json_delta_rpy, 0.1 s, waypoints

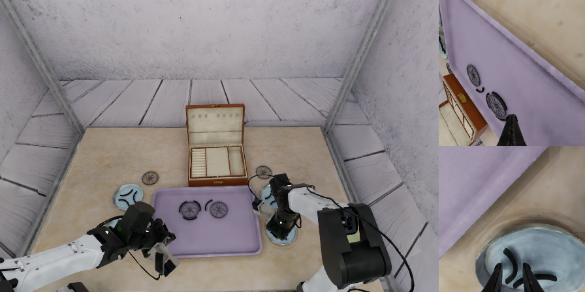R 233 -264 17, -1 0 -100, 74 -67 -1, 24. L 204 86 63, 33 -56 -76, -38 66 -65, 0. Camera -120 -51 869, 66 -2 -75, -1 -100 1

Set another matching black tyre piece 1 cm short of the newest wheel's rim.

{"right": {"position": {"x": -4.1, "y": -0.9, "z": -9.3}, "rotation": {"roll": -0.4, "pitch": 1.2, "yaw": 0.0}, "grip": 0.23}, "left": {"position": {"x": 0.0, "y": -0.1, "z": 0.9}, "rotation": {"roll": 0.2, "pitch": 0.0, "yaw": 0.3}}}
